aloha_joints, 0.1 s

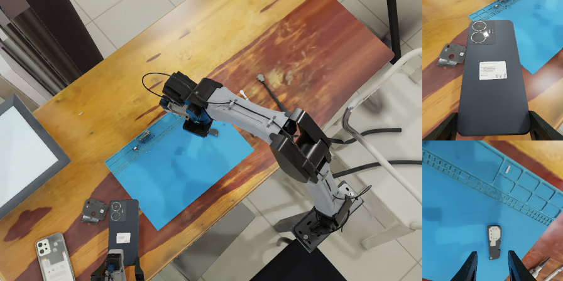R joints 14 123 97 -58 1 -14, 422 -126 58, 10 0 -99, 47 -88 5, 36. L joints 35 76 29 -23 46 66, 260 263 73, 61 -45 -65, -63 -78 -4, 76. Camera 152 61 1090, 20 -17 -97, -65 -76 0
[0.609, 1.322, 0.510, -0.406, 0.807, 1.155, 0.83, 0.246, 2.150, 1.694, -1.018, 0.022, -0.240, 0.39]

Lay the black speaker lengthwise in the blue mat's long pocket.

[0.907, 1.380, 0.495, -0.322, 0.924, 1.295, 0.68, 0.226, 2.172, 1.699, -1.022, 0.001, -0.285, 0.40]
